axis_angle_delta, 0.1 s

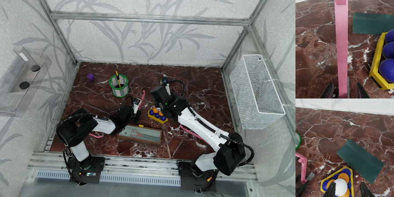R 331 -105 220, 75 2 -66, 7 -100 6, 31. L 329 39 51, 75 -42 -52, -49 -87 -1, 33. Camera -139 -43 972, 51 3 -86, 6 -100 0

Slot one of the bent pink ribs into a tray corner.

right position: 0.0 0.0 0.0; gripper: 3.2
left position: 0.6 -0.2 0.5; rotation: -0.08 -0.68 -0.73 0.8; gripper: 3.2
